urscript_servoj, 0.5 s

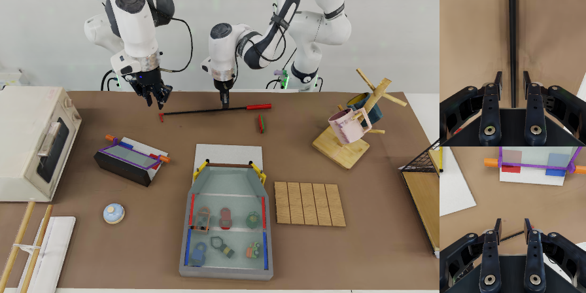R joints 25 -19 -1 -131 -1 114 46, 410 -209 210, 0 0 -100, -33 -94 1, 35. L joints -25 -3 -38 -141 1 136 27, 250 28 37, -1 7 -100, -100 -7 1, 30. Camera 1060 -9 886, -58 1 -82, 1 100 1
servoj([0.4368, -0.3255, -0.0088, -2.2931, -0.0170, 1.9975, 0.7970]) # right
rq_move(152) # right
servoj([-0.4323, -0.0485, -0.6599, -2.4643, 0.0191, 2.3797, 0.4733]) # left
rq_move(166) # left

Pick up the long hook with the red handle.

servoj([-0.4292, -0.0011, -0.6636, -2.4863, 0.0853, 2.4432, 0.4001]) # left
rq_move(167) # left
